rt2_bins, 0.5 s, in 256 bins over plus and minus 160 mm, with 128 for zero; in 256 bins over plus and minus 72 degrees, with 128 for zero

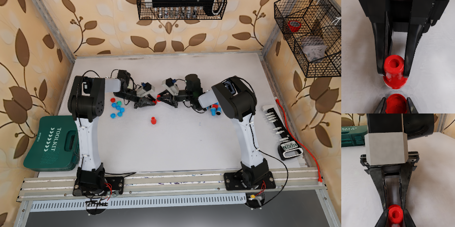R 403 54 51, 12 97 -21, 99 -13 -3, 17. L 403 90 13, -3 -87 -49, -100 3 1, 24. Camera -174 10 831, 52 -1 -85, -3 -100 -1

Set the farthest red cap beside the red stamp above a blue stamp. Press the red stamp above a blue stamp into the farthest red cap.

0 128 128 128 128 128 128 248 128 128 128 128 128 128 206
